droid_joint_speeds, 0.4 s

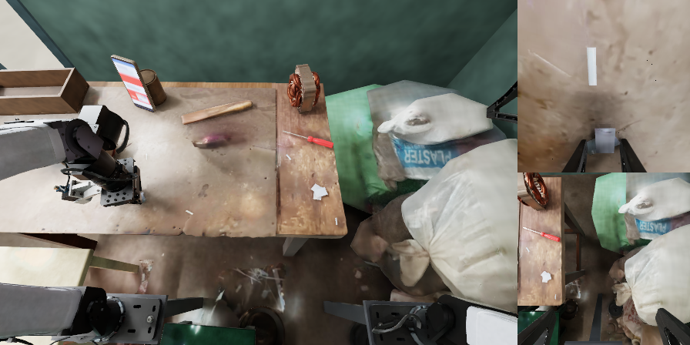R joints -12 77 98 -84 -5 -10, 276 -353 303, 47 0 -88, -1 -100 -1, 95. L joints 2 93 50 -47 0 -103, 258 318 15, 1 0 -100, 97 25 1, 32. Camera 53 6 543, 46 2 -89, 2 -100 -1

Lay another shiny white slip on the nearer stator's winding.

[0.00, 0.00, 0.00, 0.00, 0.00, 0.00, 0.00, 0.00, 0.00, 0.01, -0.01, 0.00, -0.01, 0.74]
